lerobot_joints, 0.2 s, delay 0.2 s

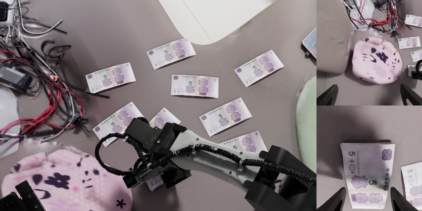R joints 29 96 57 -51 0 -61, 241 -68 29, 0 -1 -100, 100 -1 0, 68. L joints 13 78 99 -83 7 11, 283 245 305, 48 -2 -88, 1 -100 2, 94. Camera 113 32 950, 29 -17 -94, -50 -87 0
{"right_j1.pos": 28.6, "right_j2.pos": 96.2, "right_j3.pos": 56.8, "right_j4.pos": -50.9, "right_j5.pos": 0.1, "right_j6.pos": -60.7, "right_grip.pos": 73, "left_j1.pos": 13.0, "left_j2.pos": 78.1, "left_j3.pos": 98.5, "left_j4.pos": -82.8, "left_j5.pos": 7.0, "left_j6.pos": 10.5, "left_grip.pos": 100}

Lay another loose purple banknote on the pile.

{"right_j1.pos": 26.1, "right_j2.pos": 94.9, "right_j3.pos": 62.5, "right_j4.pos": -56.3, "right_j5.pos": 0.4, "right_j6.pos": -66.2, "right_grip.pos": 85, "left_j1.pos": 13.0, "left_j2.pos": 78.1, "left_j3.pos": 98.5, "left_j4.pos": -82.8, "left_j5.pos": 7.0, "left_j6.pos": 10.5, "left_grip.pos": 100}
